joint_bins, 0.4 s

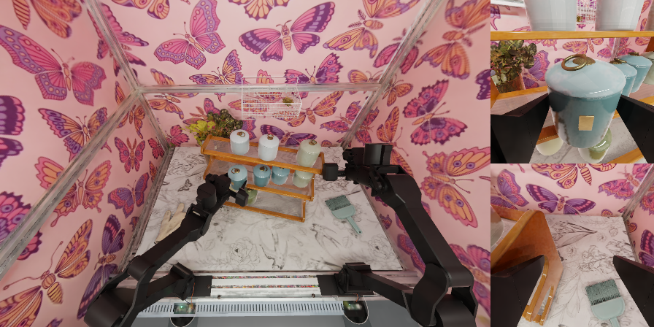R joints 1 70 73 -44 -1 -1, 353 -296 279, 76 3 -65, 4 -100 -1, 86. L joints -28 70 33 26 4 1, 345 107 223, 83 -52 -17, -53 -85 0, 75. Camera -48 69 800, 63 0 -77, -1 -100 -1

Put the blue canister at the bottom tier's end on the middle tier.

128 128 128 128 128 128 255 135 146 137 137 133 129 179
